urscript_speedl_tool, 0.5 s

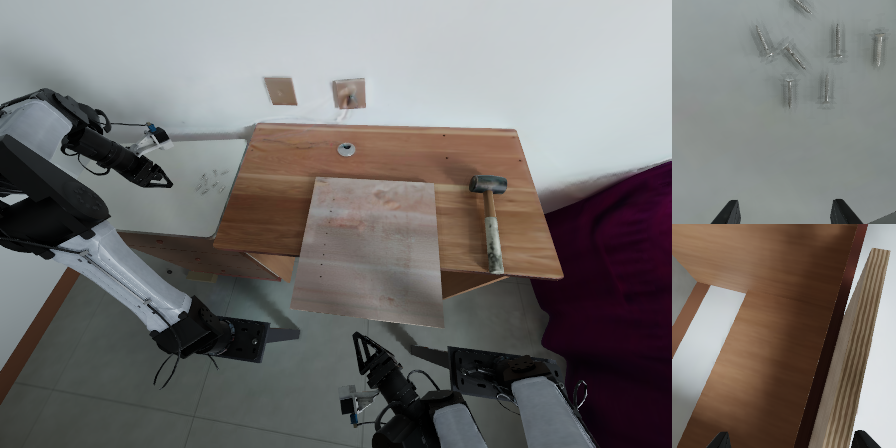R 21 585 -18, -55 31 78, -31 -94 15, 65. L -523 475 383, 13 98 15, 83 -2 -56, 49. Camera 570, -6 90 44, 100 7 0

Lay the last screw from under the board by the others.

speedl(in_tool([0.000, 0.001, 0.000, 0.00, 0.00, 0.00]), a=5) # right
rq_move(83) # right
speedl(in_tool([0.000, 0.000, 0.000, 0.00, 0.00, 0.00]), a=5) # left
rq_move(119) # left
